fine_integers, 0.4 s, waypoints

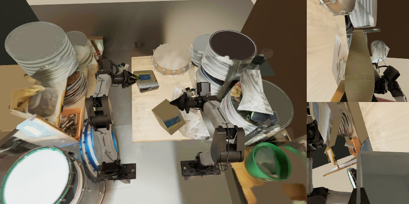R 312 -90 186, 26 86 -44, -30 -36 -89, 6. L 479 99 203, 18 -94 -29, -2 -30 96, 20. Camera -146 31 964, 52 -2 -85, -5 -100 -1
31171,-9011,18570,-19656,4758,-726,629,47943,9931,20312,18625,1101,1864,1964

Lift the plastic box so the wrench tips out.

29467,-6658,22441,-20238,-241,-3026,0,47929,9934,20295,18616,1110,1850,0
